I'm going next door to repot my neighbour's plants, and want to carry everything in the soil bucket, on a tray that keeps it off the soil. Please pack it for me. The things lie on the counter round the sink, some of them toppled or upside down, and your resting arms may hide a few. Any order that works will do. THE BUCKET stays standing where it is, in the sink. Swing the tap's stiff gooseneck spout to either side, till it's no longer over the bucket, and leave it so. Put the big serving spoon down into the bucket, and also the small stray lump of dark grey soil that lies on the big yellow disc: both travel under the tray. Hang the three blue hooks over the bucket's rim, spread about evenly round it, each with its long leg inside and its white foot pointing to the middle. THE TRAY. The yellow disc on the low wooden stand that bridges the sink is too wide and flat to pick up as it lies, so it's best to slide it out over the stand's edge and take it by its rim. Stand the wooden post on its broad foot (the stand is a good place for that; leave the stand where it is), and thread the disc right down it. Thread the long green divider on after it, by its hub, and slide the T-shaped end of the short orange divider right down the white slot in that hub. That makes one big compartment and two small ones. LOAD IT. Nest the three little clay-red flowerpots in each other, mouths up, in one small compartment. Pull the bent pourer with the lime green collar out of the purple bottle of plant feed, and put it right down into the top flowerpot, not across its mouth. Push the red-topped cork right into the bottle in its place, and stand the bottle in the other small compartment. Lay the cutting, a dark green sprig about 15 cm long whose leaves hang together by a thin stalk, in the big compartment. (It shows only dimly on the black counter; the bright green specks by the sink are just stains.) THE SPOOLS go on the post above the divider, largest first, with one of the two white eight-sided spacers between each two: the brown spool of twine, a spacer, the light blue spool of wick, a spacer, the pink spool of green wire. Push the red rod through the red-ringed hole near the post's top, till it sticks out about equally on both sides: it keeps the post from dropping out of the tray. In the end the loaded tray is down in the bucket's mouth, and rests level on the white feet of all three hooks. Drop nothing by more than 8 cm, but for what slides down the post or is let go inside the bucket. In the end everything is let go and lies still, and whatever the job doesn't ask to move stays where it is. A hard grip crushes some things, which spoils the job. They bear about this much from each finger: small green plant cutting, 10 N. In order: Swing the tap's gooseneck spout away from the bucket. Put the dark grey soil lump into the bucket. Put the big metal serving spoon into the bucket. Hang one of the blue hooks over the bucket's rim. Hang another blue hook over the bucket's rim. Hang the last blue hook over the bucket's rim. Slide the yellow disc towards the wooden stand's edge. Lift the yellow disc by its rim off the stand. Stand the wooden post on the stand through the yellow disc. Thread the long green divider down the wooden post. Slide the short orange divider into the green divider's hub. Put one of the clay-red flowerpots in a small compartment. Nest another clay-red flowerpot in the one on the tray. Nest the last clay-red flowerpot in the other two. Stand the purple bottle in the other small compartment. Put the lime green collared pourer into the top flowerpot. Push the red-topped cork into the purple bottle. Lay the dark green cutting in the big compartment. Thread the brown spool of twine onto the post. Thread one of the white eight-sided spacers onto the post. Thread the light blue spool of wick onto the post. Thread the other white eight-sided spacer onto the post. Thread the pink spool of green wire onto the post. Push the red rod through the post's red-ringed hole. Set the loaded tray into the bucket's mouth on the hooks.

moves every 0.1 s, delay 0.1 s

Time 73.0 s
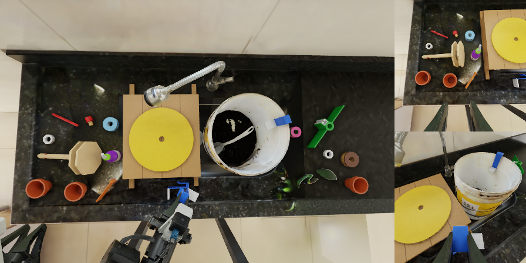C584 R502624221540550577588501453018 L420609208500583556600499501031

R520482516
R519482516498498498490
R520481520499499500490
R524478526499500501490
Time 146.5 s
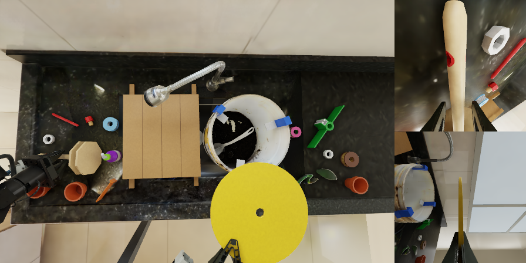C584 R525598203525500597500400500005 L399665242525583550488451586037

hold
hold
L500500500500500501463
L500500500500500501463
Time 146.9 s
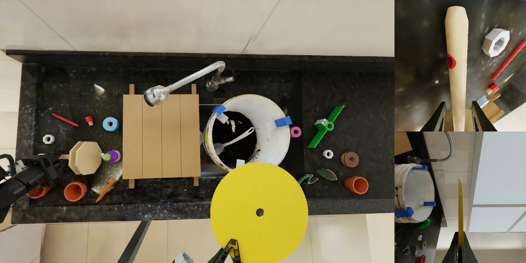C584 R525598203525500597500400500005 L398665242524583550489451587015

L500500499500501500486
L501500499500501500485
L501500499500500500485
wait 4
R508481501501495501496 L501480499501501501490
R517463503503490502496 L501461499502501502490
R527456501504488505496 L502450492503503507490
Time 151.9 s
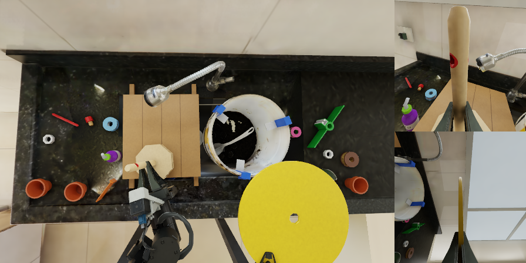C584 R538585204514499599499400499005 L476621241467505594594491534016

L510504507500499511490
L505505506501499507490
L504509505500499505490
L504508504500500504490
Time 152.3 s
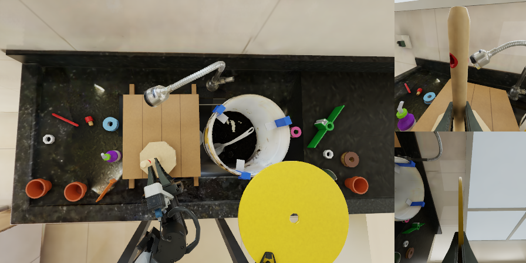C584 R538585204514499599499400499005 L478624242466502594594499534016

L504502504
L503502504
L503502504
L503504504
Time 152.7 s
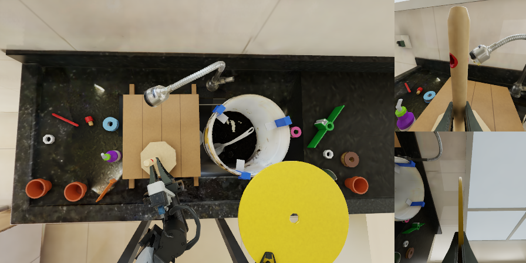C584 R538585204514499599499400499005 L479626242467501594594499533016

L503505504
L503502503
L502499503
L502497503
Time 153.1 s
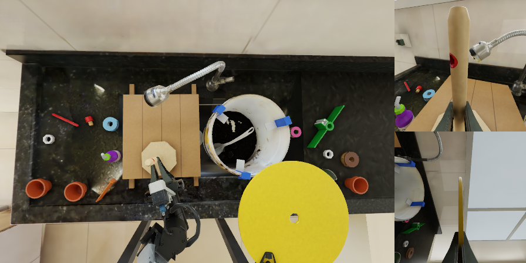C584 R538585204514499599499400499005 L479628242467501594594500533016

L502497503
L502497503
L502497503
L502498503
L501499502
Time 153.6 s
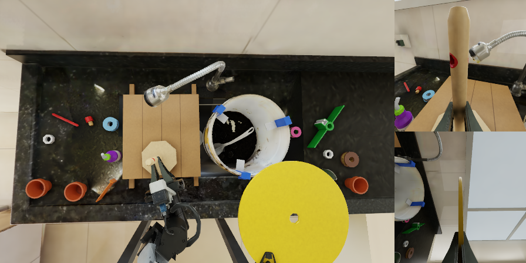C584 R538585204514499599499400499005 L479628243467500594594500533016

hold
L500499500500500500514
L500499500500500500510
L500499500500500500507
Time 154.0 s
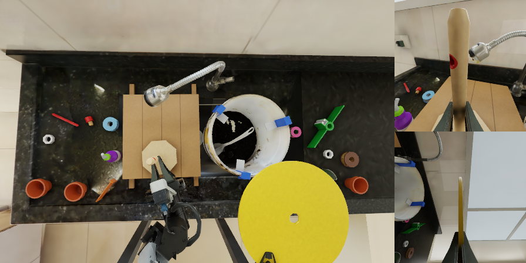C584 R538585204514499599499400499005 L479627243467500594594500533026

hold
hold
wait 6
R500496501501500501496 L502500485
R500493501502500502496 L505499471
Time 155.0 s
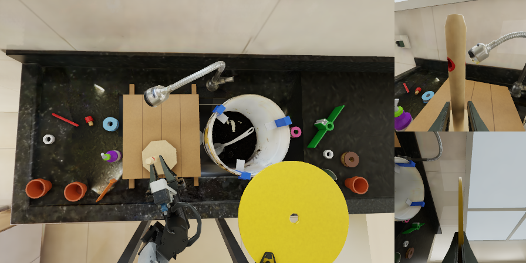C584 R538585204514499599500400499005 L480627243467500594594500533025

R500493501 L499499464494502499500
R501495501 L489495466490504498500
R501496501 L472488476491502493500
R501496501 L465487483493501489500
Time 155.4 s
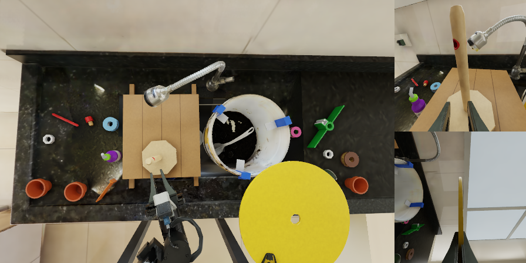C584 R538584204514498599501400498005 L478628231469511595595511529025

R501496501 L472492491496501489500
R501496501 L471493491494501489500
R500496501 L471497487489504491500
R500496500 L466492484488505489500
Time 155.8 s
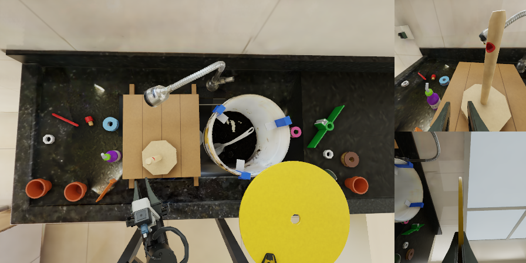C584 R538584204514498599501400498005 L468627227471525592596512527025

R499496500 L467489485489505488500
R485500503500498500496 L473488488490506489500
R471504506499498500496 L479488492492506490500
R461509507497497498496 L483485495493507490500
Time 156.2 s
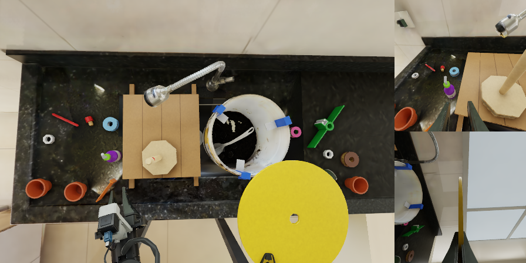C584 R533584205511497599502400497005 L455623222475540588597510523025

R473506505 L491486499496505492500
R476501505500501501496 L489481499496506492500
R473495507502501503496 L482482494493506493500
R466498508500499502496 L476480492492506493500
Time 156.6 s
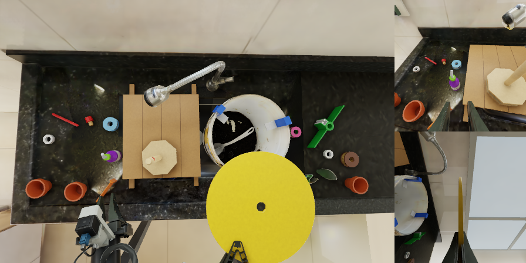C584 R522588208507499600499400499005 L448622219480553583598508519025

R464502509499499500496 L477477493492508493500
R463500509500499501496 L477478492491509493500
R463499509501499502496 L478479491491510494500
R463500508501497502496 L480480492491511494500
